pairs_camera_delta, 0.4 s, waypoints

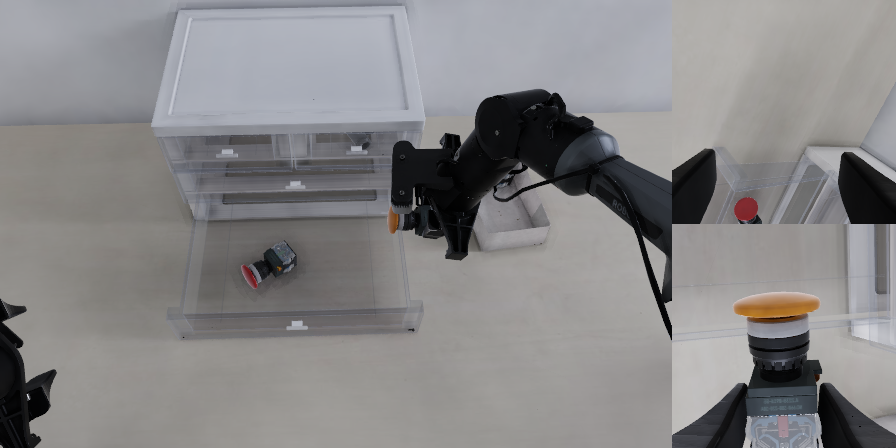R 128 -8 683, -20 40 89, 5 -91 42, 36. L -321 127 526, -10 -5 99, -38 -92 -9, 66. Camera 697, 0 -56 -83

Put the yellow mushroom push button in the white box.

R: position x=+140 y=-43 z=+53 rotation rx=+9.4 ry=-1.4 rz=-7.8 grip=-5 | L: position x=+0 y=+0 z=+0 grip=+1
